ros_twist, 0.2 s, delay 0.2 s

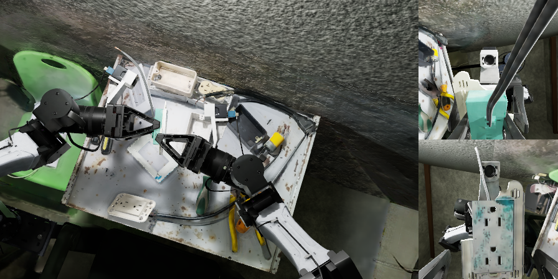R 274 77 226, 10 99 4, 16 2 -99, 94. L 296 108 231, 25 -97 -2, -16 -6 98, 36. Camera 108 -72 1121, 21 7 -97, 32 -95 0

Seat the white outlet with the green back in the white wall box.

right_twist: {linear: {x: 0.000, y: 0.000, z: 0.000}, angular: {x: 0.00, y: 0.00, z: 0.03}}
right_gripper: {position: 0.054}
left_twist: {linear: {x: 0.000, y: 0.000, z: 0.000}, angular: {x: 0.00, y: 0.00, z: 0.00}}
left_gripper: {position: 0.000}
